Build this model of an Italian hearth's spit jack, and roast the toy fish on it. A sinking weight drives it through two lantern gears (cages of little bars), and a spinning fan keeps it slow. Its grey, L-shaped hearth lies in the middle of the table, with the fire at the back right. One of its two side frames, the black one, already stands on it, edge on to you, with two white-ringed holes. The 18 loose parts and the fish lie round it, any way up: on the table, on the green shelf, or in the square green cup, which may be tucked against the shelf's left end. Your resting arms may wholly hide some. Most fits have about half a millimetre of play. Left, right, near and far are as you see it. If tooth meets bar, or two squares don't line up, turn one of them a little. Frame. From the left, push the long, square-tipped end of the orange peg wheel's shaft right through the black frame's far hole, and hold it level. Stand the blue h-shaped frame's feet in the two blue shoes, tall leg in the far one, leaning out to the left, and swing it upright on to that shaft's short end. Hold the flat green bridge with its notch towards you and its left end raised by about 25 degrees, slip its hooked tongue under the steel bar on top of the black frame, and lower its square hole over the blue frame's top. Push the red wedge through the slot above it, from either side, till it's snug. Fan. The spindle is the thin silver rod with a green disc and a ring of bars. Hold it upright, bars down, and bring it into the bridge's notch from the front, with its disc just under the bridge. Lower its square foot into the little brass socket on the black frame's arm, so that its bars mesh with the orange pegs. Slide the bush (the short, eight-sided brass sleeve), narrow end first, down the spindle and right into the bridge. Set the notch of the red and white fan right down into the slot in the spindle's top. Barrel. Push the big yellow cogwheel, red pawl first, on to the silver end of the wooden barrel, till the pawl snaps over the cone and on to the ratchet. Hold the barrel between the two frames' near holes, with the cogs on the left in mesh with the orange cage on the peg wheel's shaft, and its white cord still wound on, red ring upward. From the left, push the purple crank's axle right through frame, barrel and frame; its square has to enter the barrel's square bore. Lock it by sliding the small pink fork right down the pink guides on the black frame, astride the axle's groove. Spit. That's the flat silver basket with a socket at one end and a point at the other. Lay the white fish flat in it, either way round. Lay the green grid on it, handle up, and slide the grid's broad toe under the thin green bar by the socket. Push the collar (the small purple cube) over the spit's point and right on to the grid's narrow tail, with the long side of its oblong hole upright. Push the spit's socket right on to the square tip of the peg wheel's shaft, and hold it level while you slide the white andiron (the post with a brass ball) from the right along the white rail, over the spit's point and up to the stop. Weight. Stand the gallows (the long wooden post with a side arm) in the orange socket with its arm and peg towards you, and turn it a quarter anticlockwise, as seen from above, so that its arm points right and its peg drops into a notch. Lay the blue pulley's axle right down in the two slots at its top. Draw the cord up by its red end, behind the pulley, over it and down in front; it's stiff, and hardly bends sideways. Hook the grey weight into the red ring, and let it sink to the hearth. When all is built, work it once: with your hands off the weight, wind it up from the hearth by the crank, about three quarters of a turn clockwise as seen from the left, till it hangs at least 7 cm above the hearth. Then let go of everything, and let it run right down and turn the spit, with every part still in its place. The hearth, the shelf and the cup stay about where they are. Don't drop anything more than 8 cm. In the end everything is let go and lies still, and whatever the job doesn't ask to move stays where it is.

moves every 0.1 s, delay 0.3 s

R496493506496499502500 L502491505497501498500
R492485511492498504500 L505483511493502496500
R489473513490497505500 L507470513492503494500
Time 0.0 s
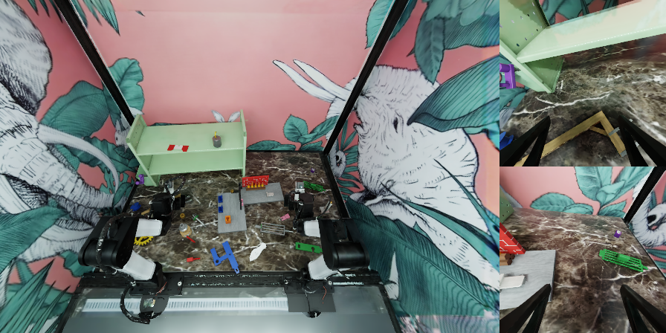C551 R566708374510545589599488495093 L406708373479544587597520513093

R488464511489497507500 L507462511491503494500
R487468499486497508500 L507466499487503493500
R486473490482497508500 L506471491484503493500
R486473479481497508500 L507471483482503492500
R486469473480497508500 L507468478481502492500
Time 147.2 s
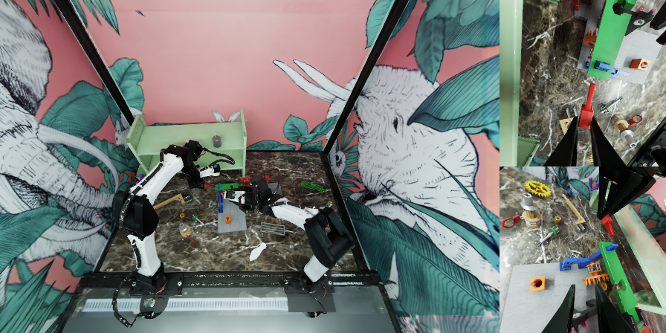C551 R483693358421553532510459591025 L449687369517598508537501407015

hold
hold
hold
hold
L501500501503501502490
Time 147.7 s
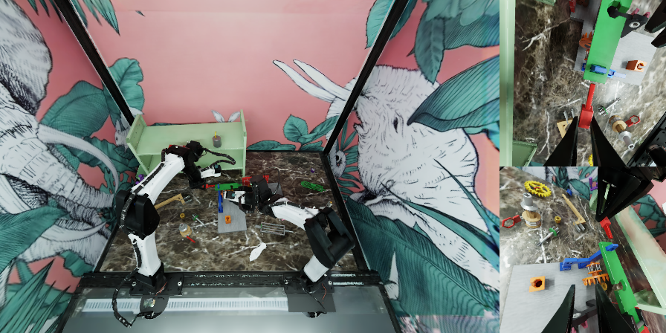C551 R483693358421553532510459591025 L451688369519598506536498407015

L503499501506501503490
L505498502509502505490
L504497502511502506490
L502492504514502506490
L500490504514501506490
L498491505512500504490
L497491505509499503490
L496492505507499502490
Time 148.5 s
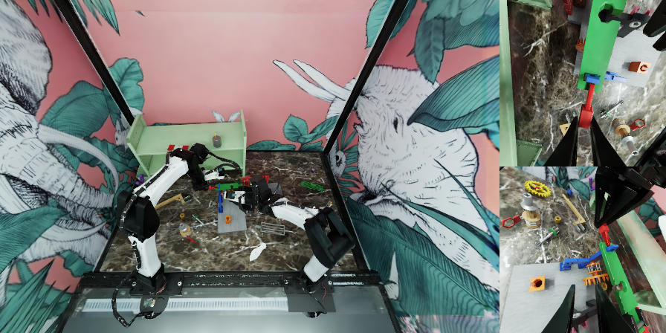C551 R483693358421553532510459591025 L454689368515598511532506405015

L496492504506499501490
L497492503505499501490
L497492502505499501490
L497493501505499501490
L498494501503499500490
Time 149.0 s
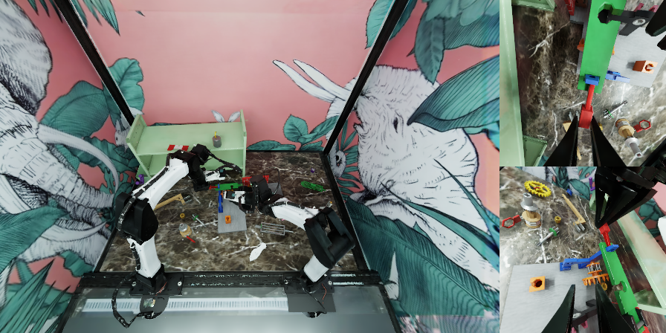C551 R483693358421553532510459591025 L454689369512598515531511405015

L499497501
hold
hold
hold
hold
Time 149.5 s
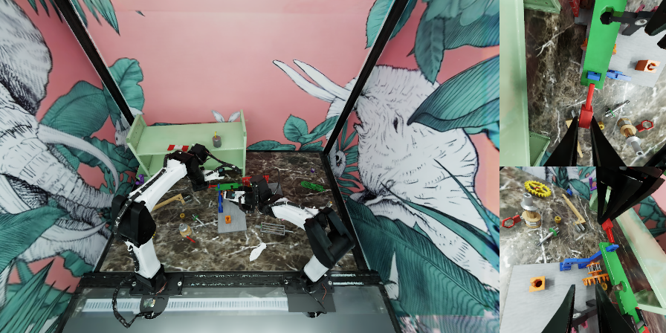C551 R483693358421553532510459591025 L453687369512597520531515406015

L501501501501501501490
L501500502501502501490
L501500502
hold
hold
L502500501
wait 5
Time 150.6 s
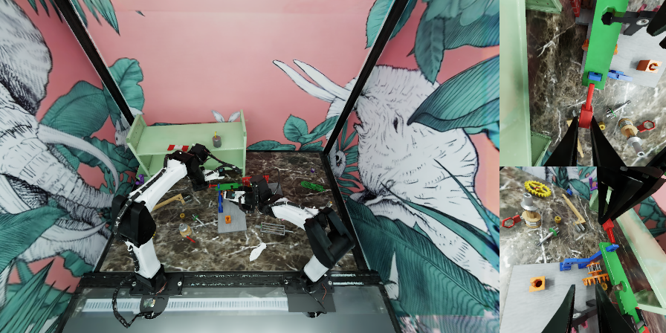C551 R483693358421553532510459591025 L453687369511597520531516406015

L500502500
L500503500
L500503500
L500503500500500501507
L501503500
L502503500500501501500
L502504500
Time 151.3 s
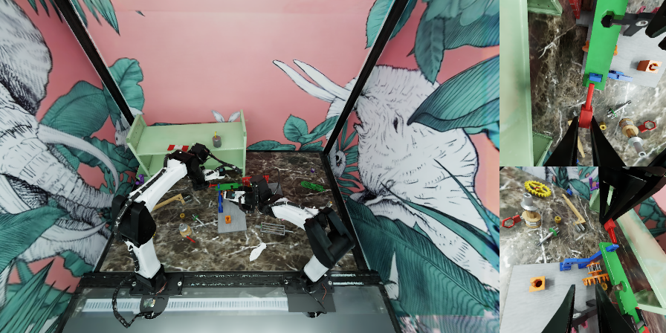C551 R483693358421553532510459591025 L454686370511597521530516406015

L502504500
L502504500
L502504500500501500500
L503504500
L503505500
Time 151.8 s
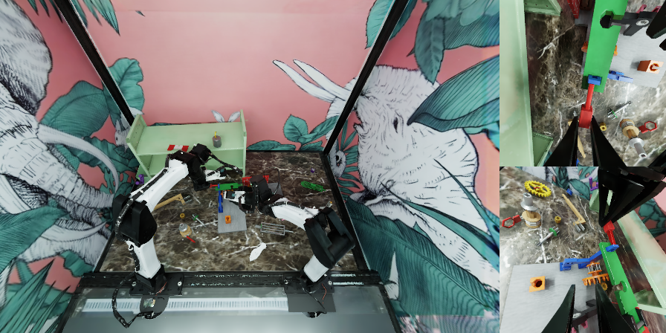C551 R483693358421553532510459591025 L454687370511597521529517406015

L504505500499502500500
L504505500
L504504500
L506502500
L507500499
L508500500500501498500
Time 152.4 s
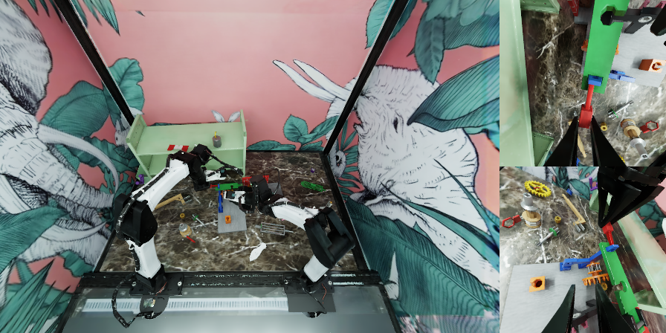C551 R483693358421553532510459591025 L454688370509598520528517405015

L509500500500501497500
L510500500500501497500
L511500500500501496500
L512499500500502496500
L513500500500502496500
L513499501500502496500
L513500501500502496500
L513500500500501496500
L500500500500500500500
hold
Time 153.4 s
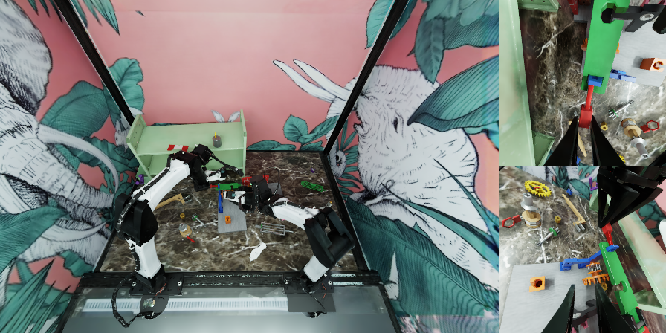C551 R483693358421553532510459591025 L454688370508598520527517405015

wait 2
L499497499500500498500
L497495498499500497500
L497495498499500497500
L498495497499501497500
L499495497499501497500
L499495497
L499495497
L499495497
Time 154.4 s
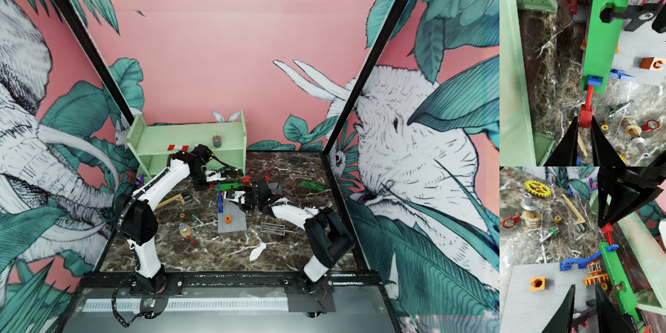C551 R483693358421553532510459591025 L454688370509598520526517405015

L499495497
L499495498
L499495499
L499495500
L498495500
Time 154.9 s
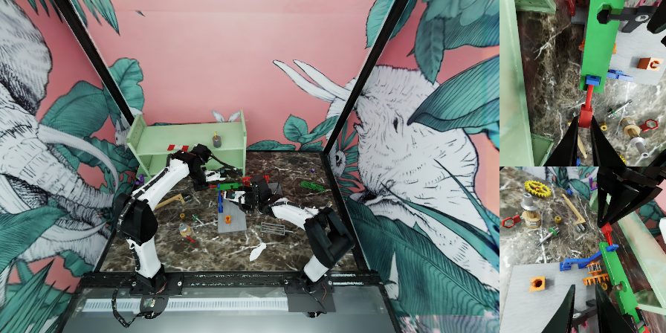C551 R483693358421553532510459591025 L454688370511598518526515405015

L498495501
L499496501
L499496501
L499496501
L499496501
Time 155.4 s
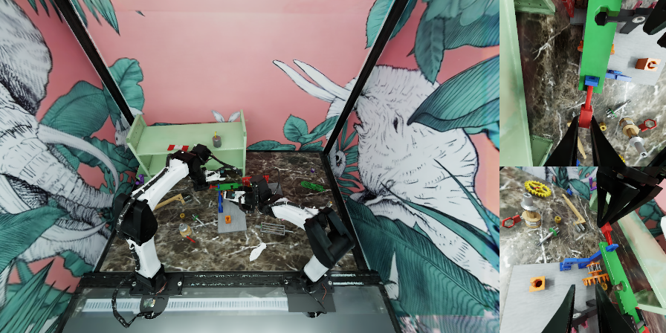C551 R483693358421553532510459591025 L454688369511598518526514405015

L500496501
hold
L499505500
L499509499
L499509499
L499509499
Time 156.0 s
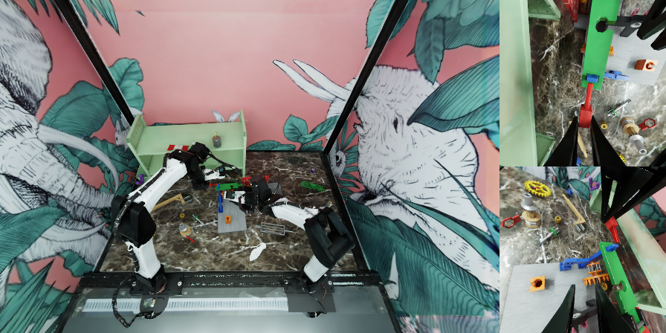C551 R483693358421553532510459591025 L454685370512597521527517405015

L499509499
L499509499
L499508499
L500507500
L500505500
L500503500
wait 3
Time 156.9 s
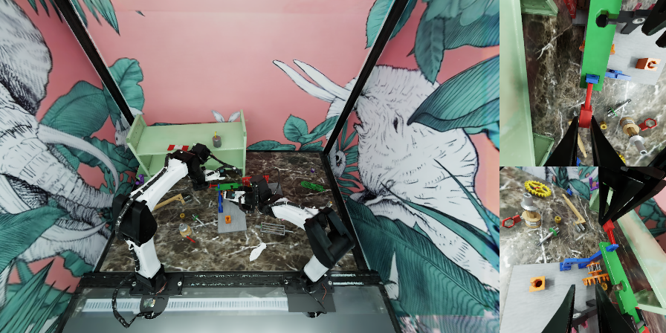C551 R483693358421553532510459591025 L454687369511598519526516405015

L501501500
L501502500
L502503499
L503502500
L504502501
L503501502500501500500
L503502502
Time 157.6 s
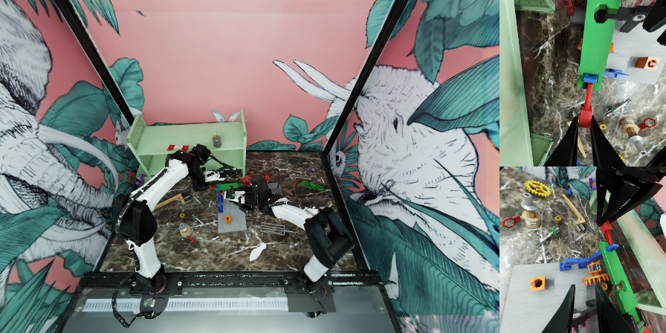C551 R483693358421553532510459591025 L454688369511598518526515405015

L503502501
L503501501
L503503501
L503504501
L503505501499500500500
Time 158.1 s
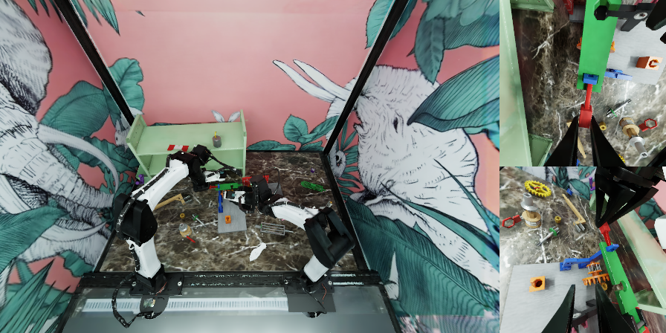C551 R483693358421553532510459591025 L454689369511598518526514405014

L503506501
L503507501
L503506501
L503506501
L504506501
L505506501
L506505501499501499500
L507502501
L508499501
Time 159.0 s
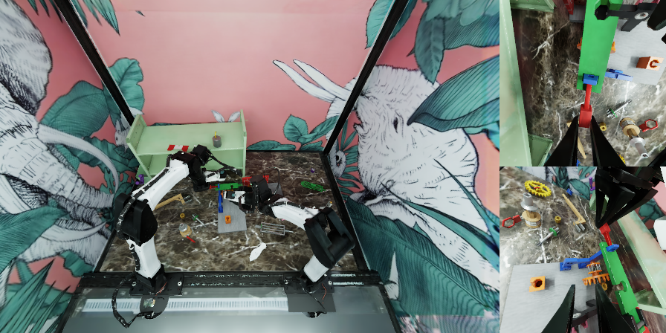C551 R483693358421553532510459591025 L454689369510598517526514405014

L509499502
L500500500500500500500
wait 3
L499499500499501502500
L498497500497503504500
L498495500495504506500
L497494500494505508500
L498493498494506509500
L498492496493507509500
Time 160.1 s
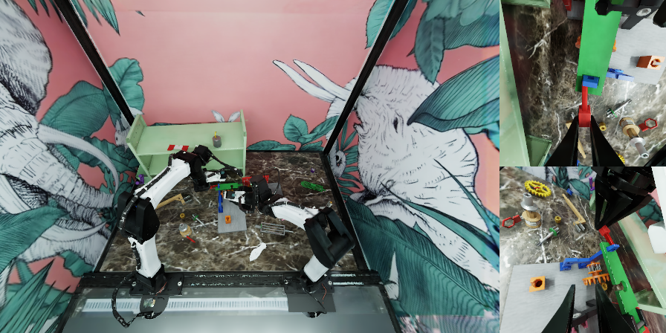C551 R483693358421553532510459591025 L454690370509599515526512404014

L498491494493507509500
L497491492493507508500
L496490491493506508500
L495490490493506508500
L495491491495505506500
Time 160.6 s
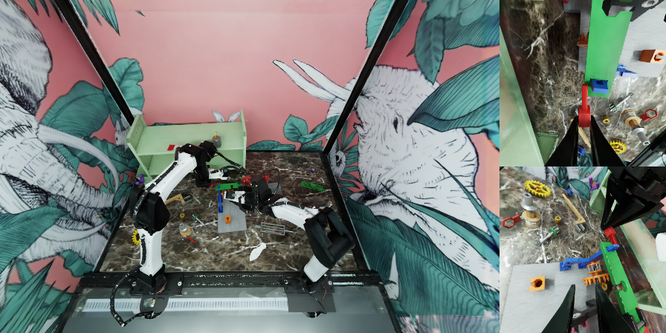C551 R483693358421553532510459591025 L454689372501600509519508402014

L495491490496504504500
L495492490497503503500
L496492492498502502500
L497492493
L498493494
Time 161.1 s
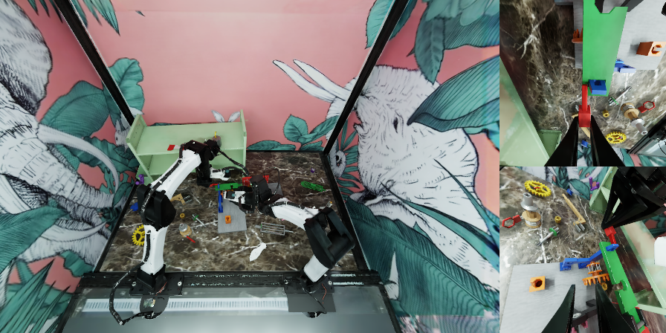C551 R483693358421553532510459591025 L454689372495600504515504401014

L499494494
L500496495
L500497497
L500498500
L500498501
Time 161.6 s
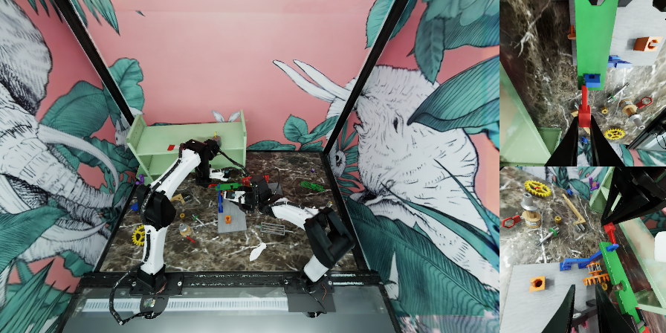C551 R483693358421553532510459591025 L453687370493600502513503401014

L500498501
L500498501
L500498502
L500498502
L500498501
L501498501
L501498501
L501498501
L501498501
L501498501
L501498501
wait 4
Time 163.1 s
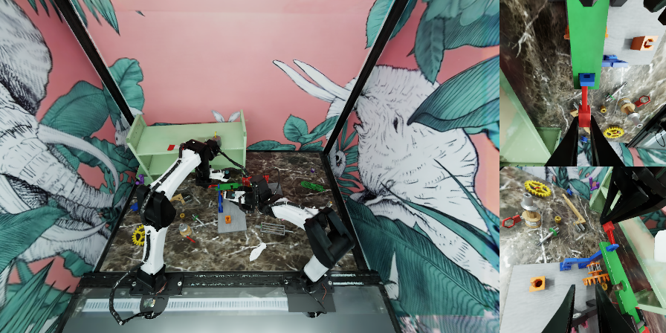C551 R483693358421553532510459591025 L453687370493600502512503401014

L501501500
L502502499499499499500
L502502499
L502503499
L503503498498498499500
L503504498
L503504498
L503504499
L504504499
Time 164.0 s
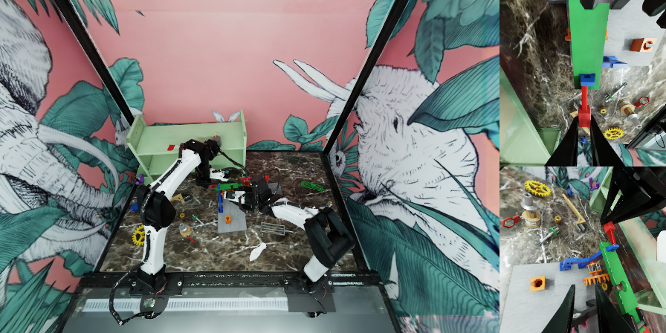C551 R483693358421553532510459591025 L454687370494600502513503401013

L505503499
L506503500
L507503500
L508504500499500498500
L508506500
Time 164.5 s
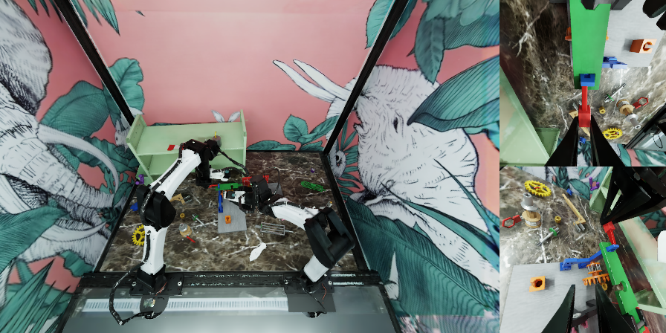C551 R483693358421553532510459591025 L454687370494600502515503401013

L509507500
L510507501
L510507501
L510507501
L510507501
L510507501
L510507501
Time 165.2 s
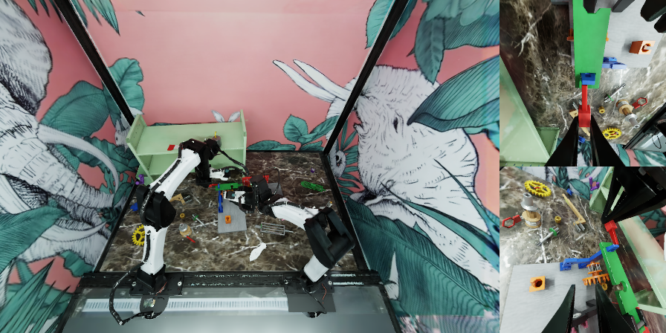C551 R483693358421553532510459591025 L454686370495600502516503401013

L509507501
L500500500500500500500
L500500500
hold
hold
L499501501501501500500
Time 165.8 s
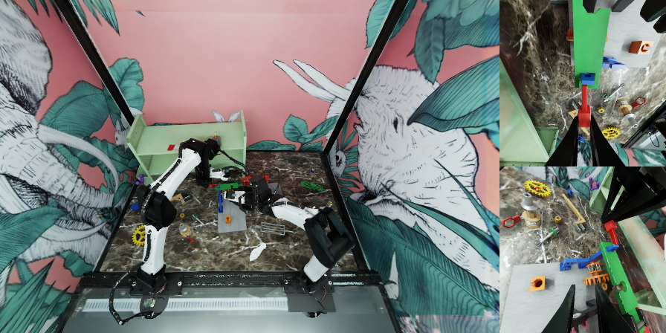C551 R483693358421553532510459591025 L454686369494600501516502401013

L496503501501503501500
L495503500501503501500
L495503499501503501500
L496499500502502500500
L496496501503502500500
L496494501503502500500
L490493501503501502500
L488493500502500502500
L489493499502500503500
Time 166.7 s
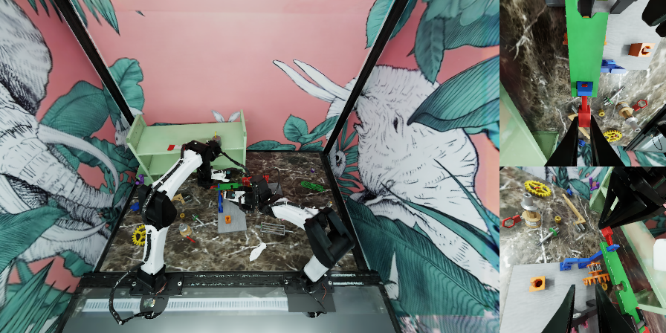C551 R483693358421553532510459591025 L456689369496600501514501401013

L491494500
L493495500
L494495500
L496496499
L497496499
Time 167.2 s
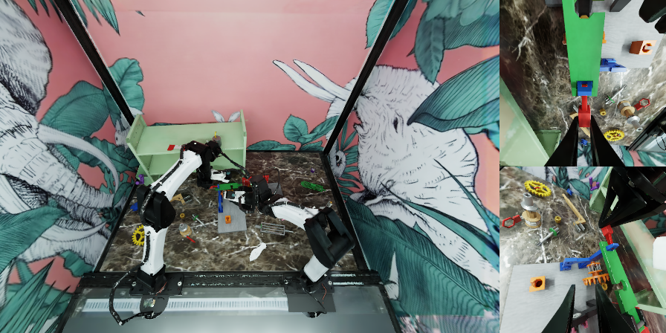C551 R483693358421553532510459591025 L455688369494600502512503401013

L499497500
L500498500
hold
hold
L502504500
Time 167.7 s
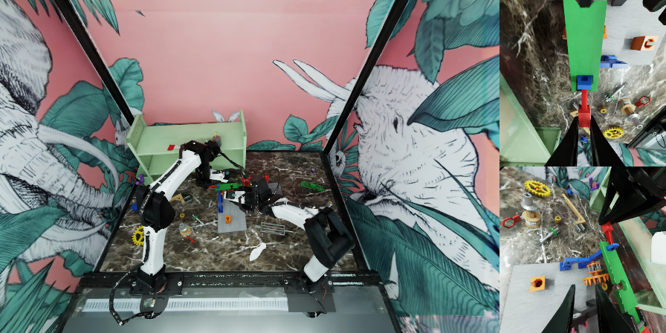C551 R483693358421553532510459591025 L453687369493600503512504401014

L502507500
L502507500
L502506500
L502506500
L502506500
L502506501
L502506500
L501504500
hold
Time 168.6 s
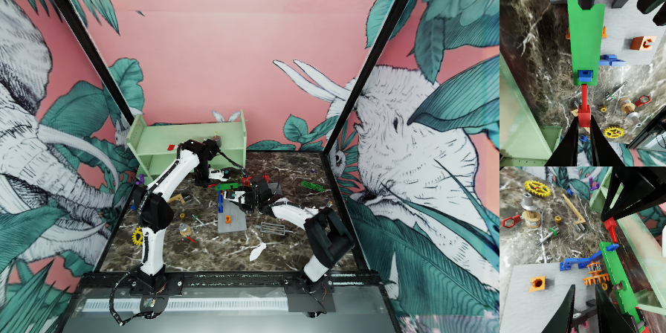C551 R483693358421553532510459591025 L453685369494600504513505401014

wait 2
L502501499499500499500
L504502498
L505503498
L504504499498500499500
L503504499
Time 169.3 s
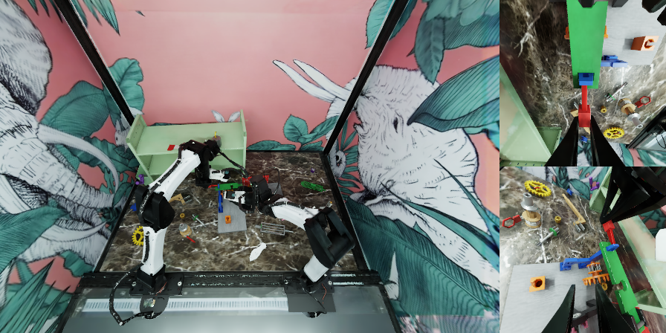C551 R483693358421553532510459591025 L453687369493600503513504401014

L504505499
L504504499498500499500
L504503500
L505504500
L504503499498499499500
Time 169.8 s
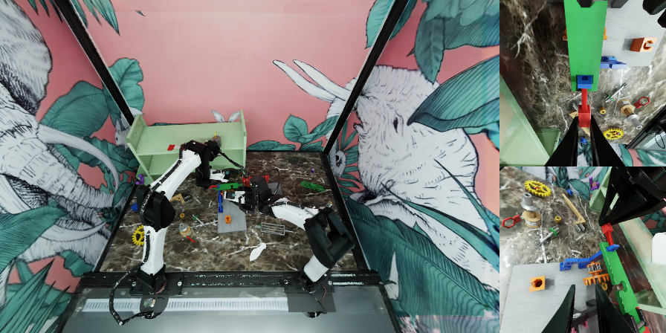C551 R483693358421553532510459591025 L454688369494600502513502401014

L503502499
L503502499
L504502499
L504502499
L505502500
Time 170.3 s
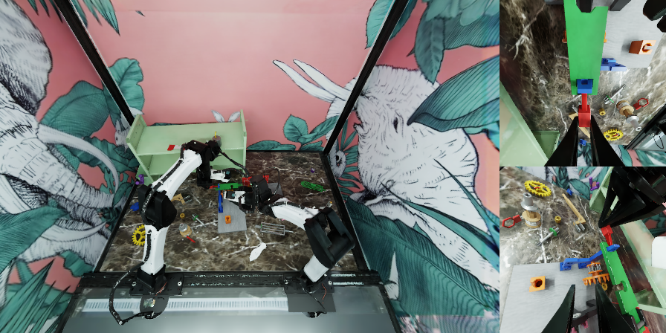C551 R483693358421553532510459591025 L455688369495600500513501401014

L506502500500500499500
L507502500
L507502500
L507502501
L507502501501500498500
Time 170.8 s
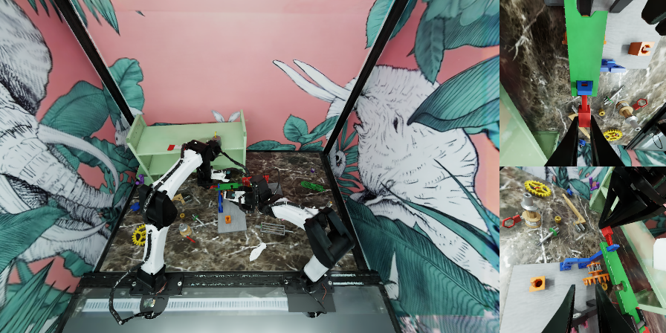C551 R483693358421553532510459591025 L455688369495600500514500401014

L506502501
L504502501
L503502500
L503502500
L503502500
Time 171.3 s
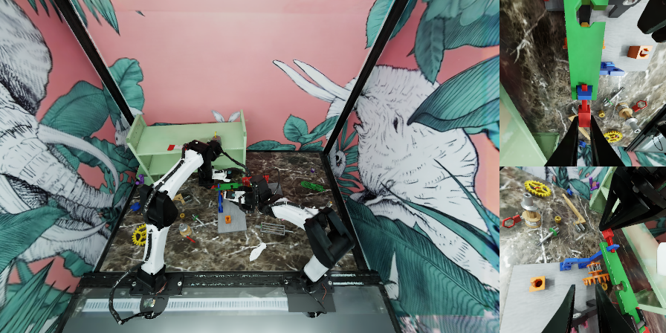C551 R483693358421553532510459591025 L457688370496600500513501401014

L502502500
L502502500
L500500500
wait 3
L503500501
L506500501502501500500
L507500501
L509500502
L509499502502501499500
L509499502
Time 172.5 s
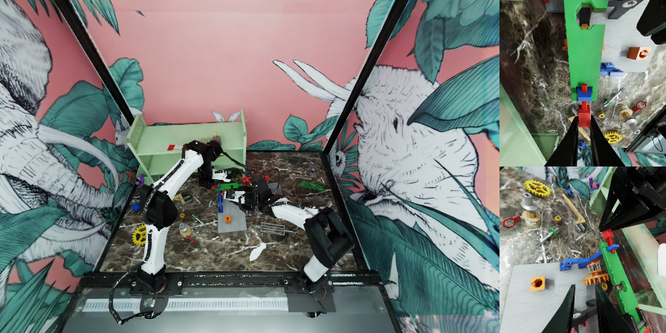C551 R483693358421553532510459591025 L457689370497600500514501401014

L511499503502501497500
L513498503502501496500
L515498503502502495500
L518498503502502494500
L520498503503502493500
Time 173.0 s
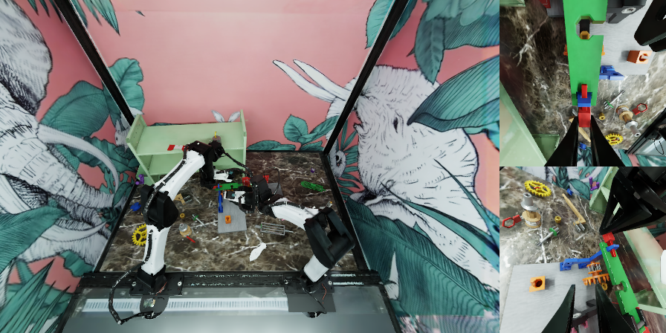C551 R483693358421553532510459591025 L459689370497600501514502401014

L522497504503503493500
L525497504503503492500
L527497505503503490500
L529497505504503490500
L532497506504504489500
L535496506504504488500
L536496507505504487500
L539496507505504486500
L542495508505505485500
L544495508506505484500
L543495508506505484500
L543495508505505484500
L540496508505505485500
L537496508505504486500
L534496508505504487500
L534496508505504487500
L531496508504503488500
L528497507504503490500
L527497507504503490500
L524497506504503491500
L521497506503503492500
L520497505503502493500
L517498505503502494500
L514498504502502495500
L513498504502502496500
L510498503502501497500
L507499503501501498500
L506499503
L503499502501501499500
L500499502501501500500
L499499502501500501500
L500499502
L500499502
L500499502
L500499502
L500499502
L500499502
L500499502
L500499502
L500499502
L500499502
L500499502
L500499502
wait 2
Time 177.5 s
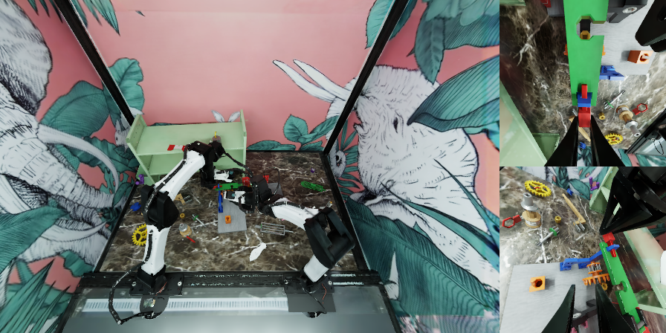C551 R483693358421553532510459591025 L459689370496600502514502401014

hold
R506486503499503500500 L500500501500500500514
R511472505498505500500 L500500501500500500512
R515460506498507500500 L500500500500500500507
R520441507498510501500 L500489496501501499500
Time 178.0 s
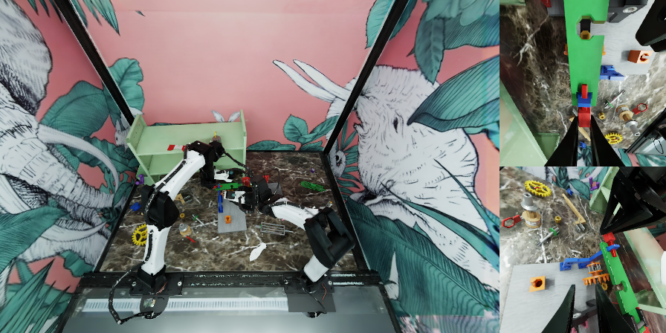C551 R483694358422553532510459591025 L459689370496600502514503401018

R525435504497512501500 L501476495504501497500
R529458506495515500500 L506465503509502495500
R532484508492517500500 L510456510513503493500
R529506509491516499500 L510457512513503493500
R531520511490518499500 L508456509514508495500
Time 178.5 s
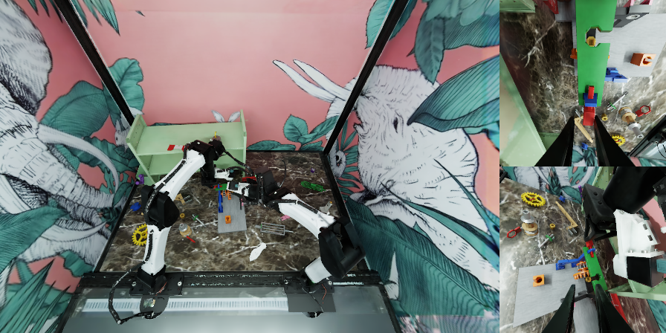C551 R488677360423552537517461590025 L460687372498600506514506401025

R534525511491520500500 L507459502513512498500
R527519509494516500500 L504470497509512500500
R517504509498511501500 L500470487508516503500
R506491508503506502500 L494469478508519505500
R503488506504504502500 L489474469507523508500
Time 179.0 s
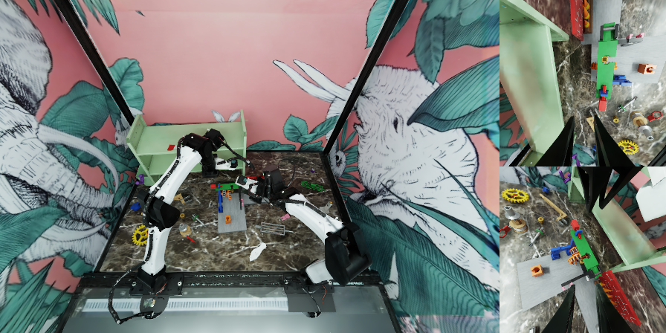C551 R499682363432559544534471590025 L465672378506597524509523403025

R503489506504504502500 L486479464506525510500
R503489505504504502500 L485496466503524511500
R503489505504503502500 L485512470500523512500
R503491504503502502500 L488514480499517509500
R502495502 L489518483498515508500
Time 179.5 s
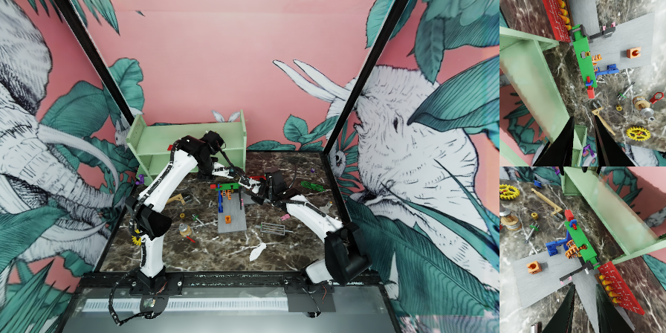C551 R501683364435560547539473588025 L463667366503596526481526405025

L489520484498513507500
L486525479496513507500
L486526478495513507500
L486527480495512506500
L486529480495511507500
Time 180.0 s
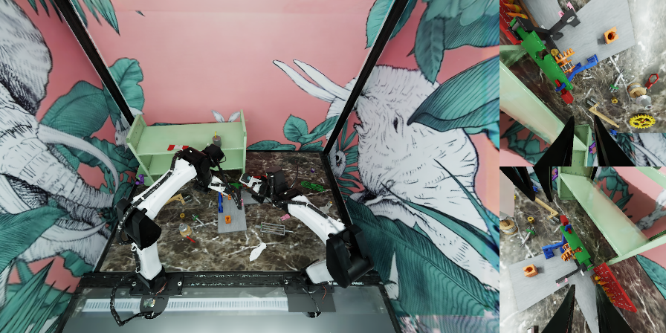C551 R502681365435557550541471587025 L458679358495598518462514409025

L490518485497509504500
L489518485497508504500
L487521484497508503500
L484526480495508505500
L487520484496507504500
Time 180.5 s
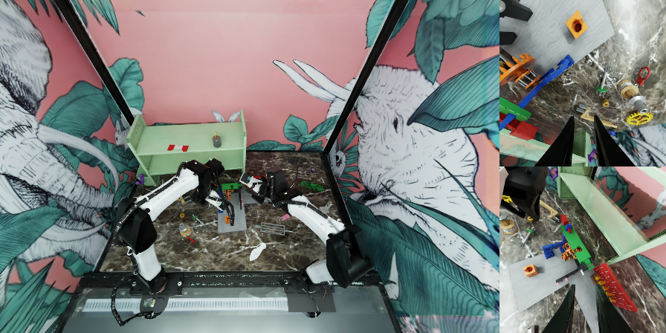C551 R502681365435557550541472587025 L454691351488599510452503412025

L490516489497505502505
L490514491498504502505
L489514490498503502500
L489512490498503502500
L490509491498503501500
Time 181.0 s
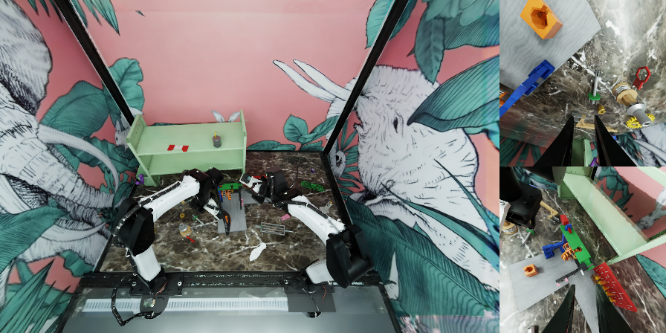C551 R502681365435557550541472587025 L451701346484598505447496415028

L491506492498503501500
L491505492498503501500
L491505492498502501500
L490505491498502501500
L489505491498502502500
